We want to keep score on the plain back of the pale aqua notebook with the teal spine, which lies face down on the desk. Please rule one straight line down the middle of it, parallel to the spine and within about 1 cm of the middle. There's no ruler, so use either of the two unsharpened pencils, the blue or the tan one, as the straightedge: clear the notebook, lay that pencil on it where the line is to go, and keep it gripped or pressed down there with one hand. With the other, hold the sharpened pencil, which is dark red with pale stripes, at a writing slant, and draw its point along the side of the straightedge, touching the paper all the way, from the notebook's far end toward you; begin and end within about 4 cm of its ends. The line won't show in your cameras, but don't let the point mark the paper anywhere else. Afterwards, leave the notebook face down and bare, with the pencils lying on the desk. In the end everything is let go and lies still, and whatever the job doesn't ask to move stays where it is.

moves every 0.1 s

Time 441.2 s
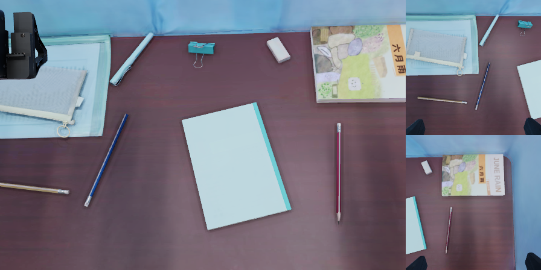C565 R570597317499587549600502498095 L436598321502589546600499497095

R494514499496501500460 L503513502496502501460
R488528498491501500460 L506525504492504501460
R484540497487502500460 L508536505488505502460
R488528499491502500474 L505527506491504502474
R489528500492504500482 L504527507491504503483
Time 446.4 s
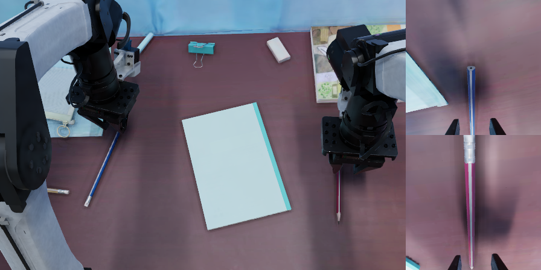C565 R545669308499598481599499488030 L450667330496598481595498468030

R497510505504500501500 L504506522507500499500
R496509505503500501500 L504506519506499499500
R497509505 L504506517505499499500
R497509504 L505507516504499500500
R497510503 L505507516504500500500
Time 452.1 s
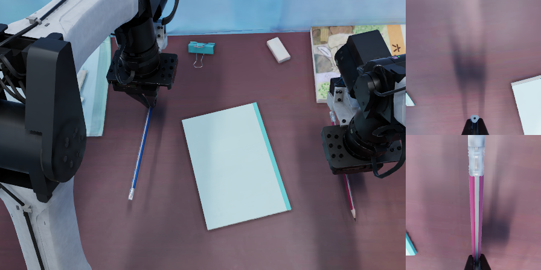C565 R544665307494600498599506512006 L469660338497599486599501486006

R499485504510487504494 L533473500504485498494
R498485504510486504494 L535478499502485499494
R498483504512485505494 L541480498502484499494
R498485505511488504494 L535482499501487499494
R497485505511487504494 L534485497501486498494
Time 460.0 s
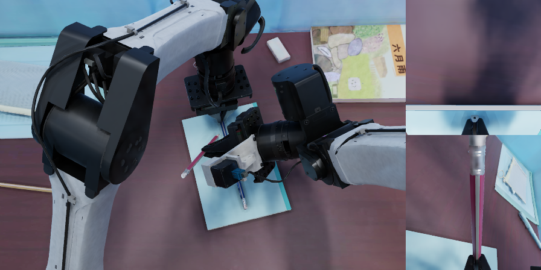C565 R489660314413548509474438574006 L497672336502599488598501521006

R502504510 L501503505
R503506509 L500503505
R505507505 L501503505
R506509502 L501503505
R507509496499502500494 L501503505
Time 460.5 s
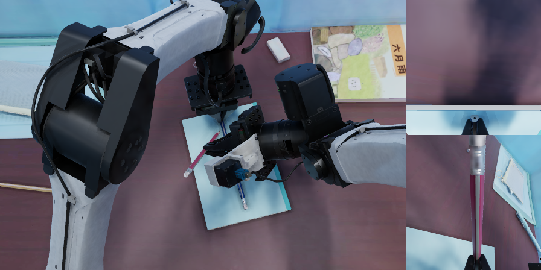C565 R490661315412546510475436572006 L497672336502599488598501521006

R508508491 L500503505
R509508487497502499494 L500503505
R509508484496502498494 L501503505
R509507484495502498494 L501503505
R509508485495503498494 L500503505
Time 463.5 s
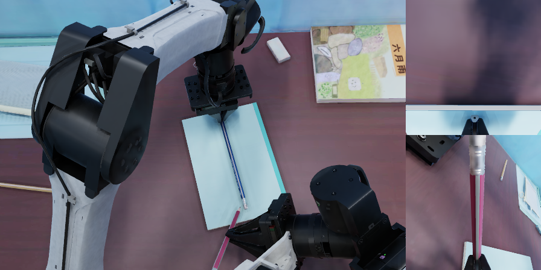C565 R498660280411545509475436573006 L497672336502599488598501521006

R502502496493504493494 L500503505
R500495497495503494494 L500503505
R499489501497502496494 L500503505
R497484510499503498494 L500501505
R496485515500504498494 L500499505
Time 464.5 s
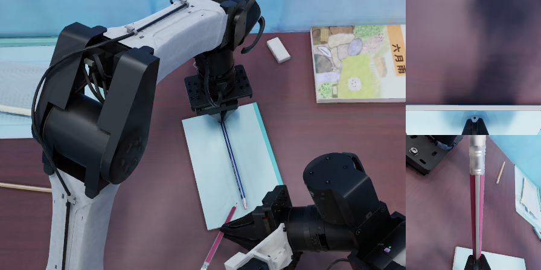C565 R496654281412547509474438574006 L497672336502599488598501521006

R499495510 L500489505
R499496508 L500486505
R499495507 L501484505503499500494
R499495507 L501484506503499499494
R498495507 L501485506503499499494
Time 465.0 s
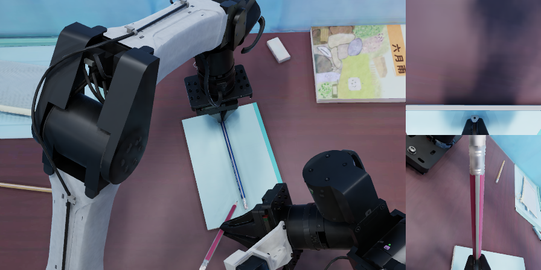C565 R496653281412548509474439575006 L497672336502599488598501521006

R498495507 L500485506503498499494
R499498505 L501485506503499499494
R500500503 L501485506503499499494
L501485506503499499494
L500485505
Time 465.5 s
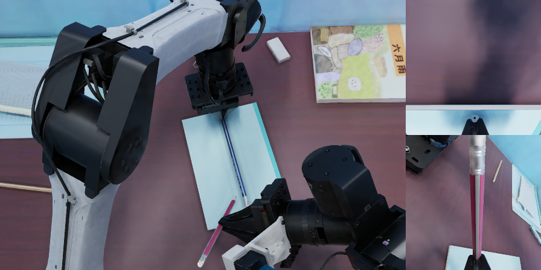C565 R496652283412547510475438574006 L498671337503599489598500522006

L499487503
L498490500
L498491500
L498492501
L499492502
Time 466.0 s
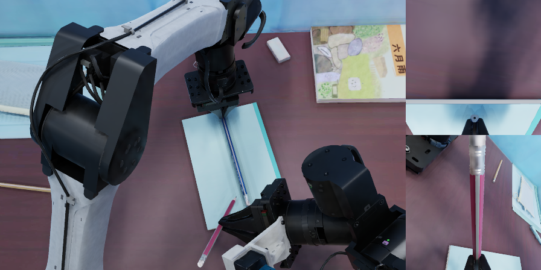C565 R496653283412547510475438574006 L498669337503599489598500522006

L499495502
L499498502
hold
hold
hold
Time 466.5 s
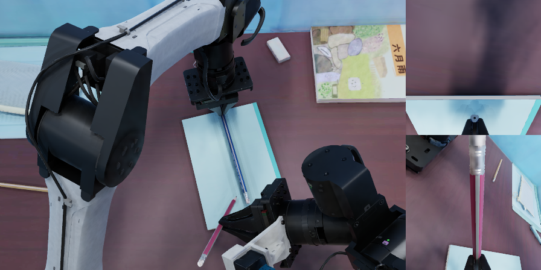C565 R496653283413548510475438574006 L498668337503599490597499522006

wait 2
R512491503500501493494
R523482506500502485494
R530478508499503481494 L487495500500502500494
R534488502497501479494 L474488499499504501494
R537507493492501476494 L461482499499507501494
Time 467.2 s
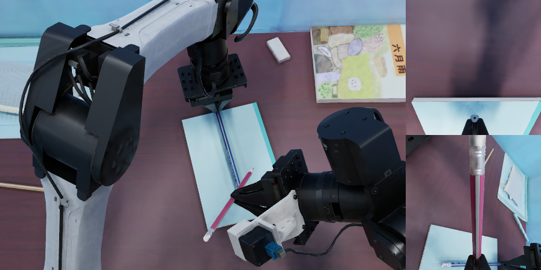C565 R502641289420557517471437572006 L494666339504600491597499522006

R530516488491500480494 L468485495499507501494
R529515489492499481494 L468486491498509501494
R531514494493500482494 L468487489497510501494
R535511499495501481494 L463486489496511501494
R526508497496500485494 L470489491496509501494
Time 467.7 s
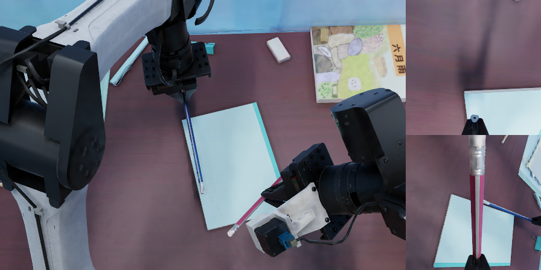C565 R513643290434573516461449577006 L480659340503600492599498517006

R529512496496499483494 L467494491497510501494
R533515498496500481494 L465499490496512501494
R532514499496500482494 L469502489496511501494
R537515501496500480494 L477515492497511501494
R541516502496500477494 L490529492498511500494
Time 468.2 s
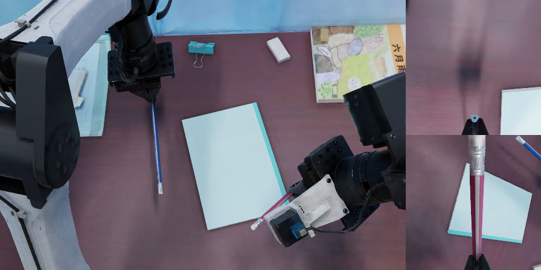C565 R523647293450586515454459579006 L468659339501599489600500510006

R547517504496501474494 L498535493498510500494
R550518503496501472494 L502535498500507499494
R551518503496501472494 L504531502501505499494
R552518503495501471494 L504531501500504499494
R547524502495501471494 L503530499498503500494
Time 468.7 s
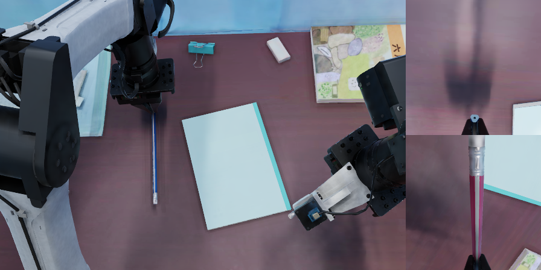C565 R541653297480597514447478582006 L467667339501600491600499505006

R542530502495501471494 L503529498497503500494
R531536498496502472494 L503524497497503500494
R522538496497502474494 L503519495497503500494
R514531492497502480494 L502516494497503500494
R511525494499503487494 L502515493496503500494
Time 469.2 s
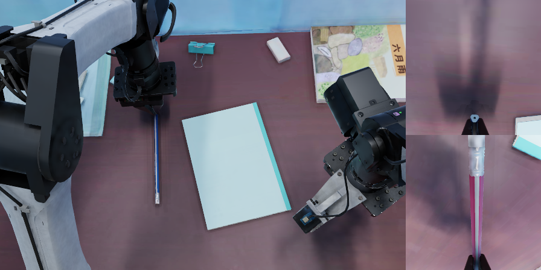C565 R548665299508599510444496583006 L468670340502600491600499504006

R510521495500503492494 L502514493496503500494
R508521493498502495494 L502514493496503500494
R506520491497501496494 L502513493496502500494
R505517491497501497494 L501509495
R504515490497501497494 L502503498
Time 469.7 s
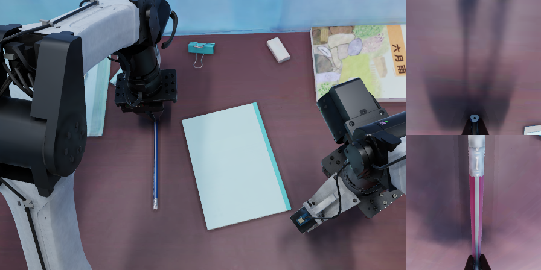C565 R550670300512599512446497584006 L467673338501599488600500503006

R504513489497500497494
R504514488496500498494
R505514487496500498494
R505513487495500498494
R505510487495500497494
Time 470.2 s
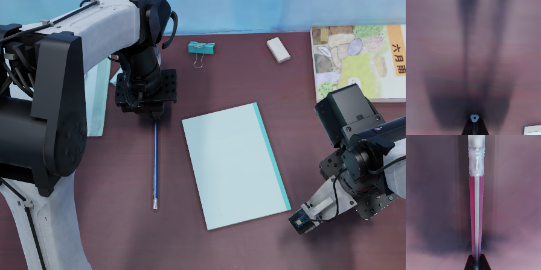C565 R549673300512598513446496584006 L467673338501599488600500502006

R505508487495500497494
R505507487495500497494
R506506486495500497494
R506506486495500497494
R505505487495500498494
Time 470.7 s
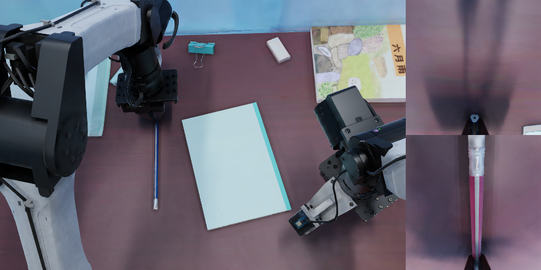C565 R550674300513598512446497584006 L468673338501599488600500502006

R503503490496500498494
R502502493497500499494
R502501495
R501501497
R501500498
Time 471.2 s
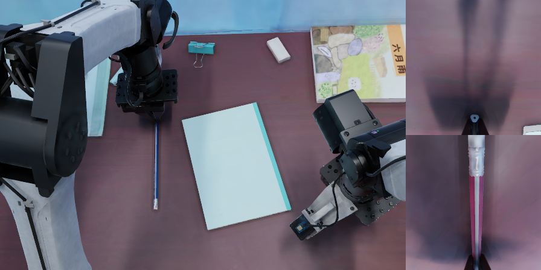C565 R550675298514599510446499584006 L468673338501599488600500502006

hold
R501500499500500500522 L499500500500500500522
R501500499500500500522 L499500500500500500522
R500500500500500500518 L499500500500500500517
R499499502
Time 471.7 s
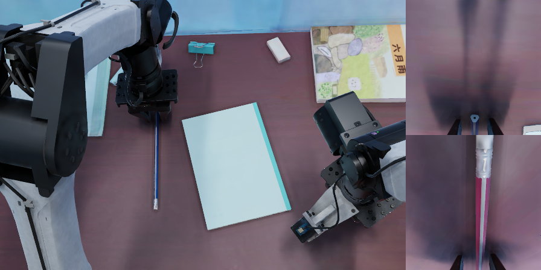C565 R551675297514599508446501584027 L468673338501599488600500502027

R499499503
R499499503
R499499503
R499494503 L500495500
R499489503 L500489500
R499477503 L500478500
R498466504 L500466501
R498453504 L500451502
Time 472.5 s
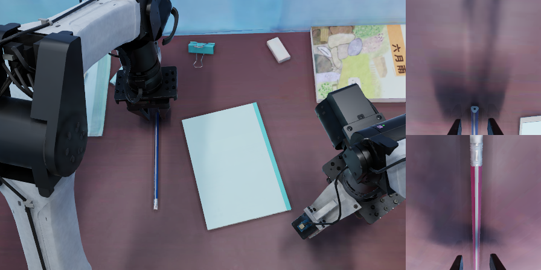C565 R550669298514599510446500584027 L468670338500599486600500502027

R500446500 L500439500
R502461496 L500449498
R503478493497500499500 L499464495
R504494490496500499500 L498482492
R502497494 L499490493
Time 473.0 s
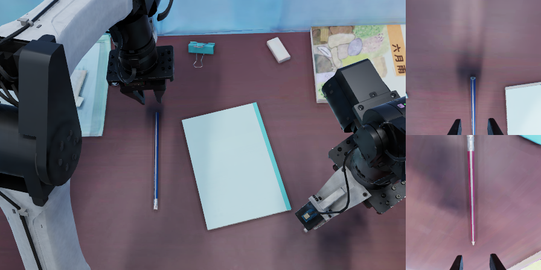C565 R550658298514599509446500584027 L468658339501599487600500502027

R501497498 L500490496
R500496500 L500490498
R500496501 L499491499
R499496502 L500491501
R498497503 L501493502
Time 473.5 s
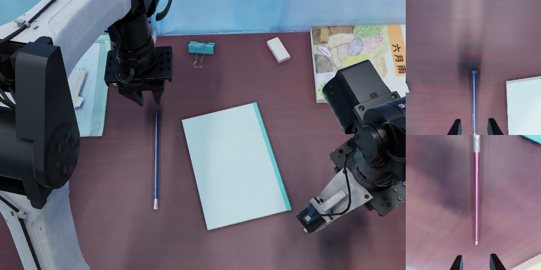C565 R551658297514599508446501584027 L468657338500599487600500502027

R498498502 L501496502
R499499502
hold
hold
hold
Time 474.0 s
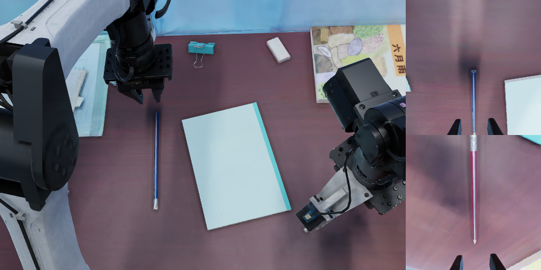C565 R551657297514599509446500584027 L468656338501599488600500502027

hold
hold
hold
hold
hold
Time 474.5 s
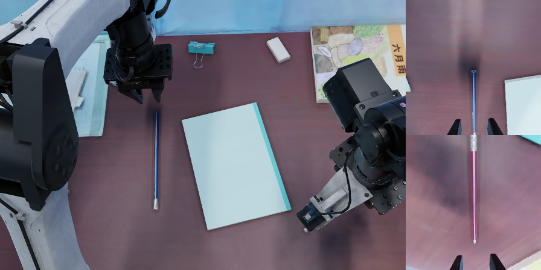C565 R551657297514599509445500584027 L468656338501599488600500502027

hold
hold
hold
hold
hold
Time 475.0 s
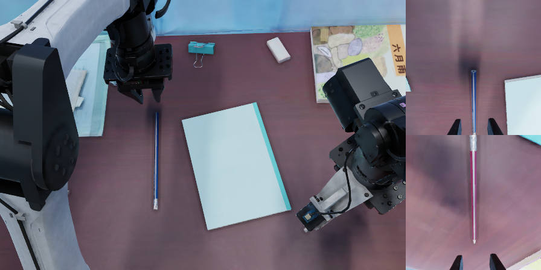C565 R551657298514599509445500584027 L468656338501599488600500502027

done
